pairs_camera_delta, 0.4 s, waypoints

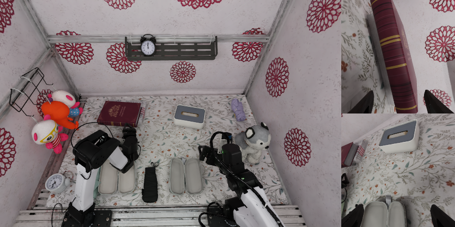R 176 168 817, -29 -23 93, 89 27 35, 93. L -246 92 995, -34 -62 70, 25 -78 -57, 73. Camera 888, 0 -64 -77

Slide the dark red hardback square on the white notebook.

R: position x=+0 y=+0 z=+0 | L: position x=-24 y=-3 z=-7 rotation rx=-9.4 ry=-13.5 rz=+33.5 grip=+2
